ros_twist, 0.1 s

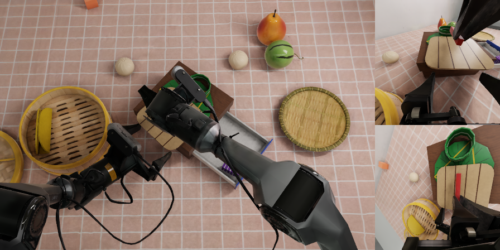R 376 58 130, 36 9 -93, -70 -64 -33, 9. L 337 93 60, 61 -66 -43, -73 -68 0, 99. Camera 16 7 941, 38 0 -93, -5 -100 -2

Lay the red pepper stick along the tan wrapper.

right_twist: {linear: {x: 0.003, y: 0.000, z: -0.033}, angular: {x: 0.02, y: 0.02, z: -0.03}}
right_gripper: {position: 0.004}
left_twist: {linear: {x: 0.000, y: 0.000, z: 0.000}, angular: {x: 0.00, y: 0.00, z: 0.00}}
left_gripper: {position: 0.099}
